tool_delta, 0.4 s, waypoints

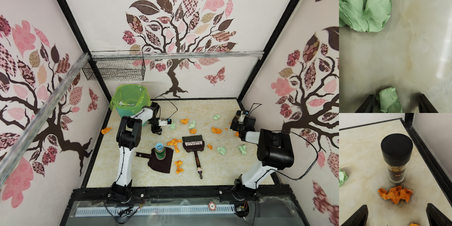R 482 810 559, 23 58 78, 96 -1 -27, 76. L -89 874 547, 25 97 2, 10 0 -100, 54. Camera 888, -1 77 63, 100 1 0

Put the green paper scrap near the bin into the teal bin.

R527499495500510501499 L497499501499498499499
